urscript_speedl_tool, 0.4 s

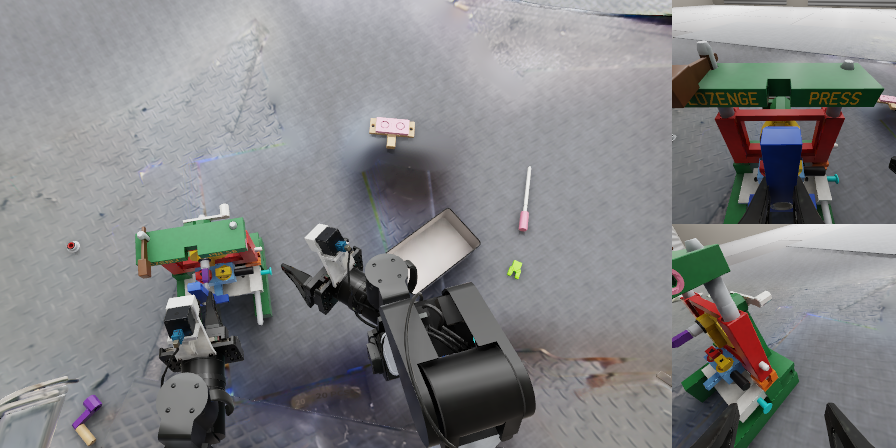R -58 726 223, -79 27 56, 61 19 77, 63. L -197 682 138, -16 26 95, 99 0 17, 17. Camera 875, 0 93 36, 100 0 0

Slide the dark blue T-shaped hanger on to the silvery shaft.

speedl(in_tool([0.000, 0.000, 0.000, 0.00, 0.00, 0.00]), a=5) # right
rq_move(86) # right
speedl(in_tool([-0.004, -0.003, 0.010, -0.01, 0.05, -0.01]), a=5) # left
rq_move(255) # left
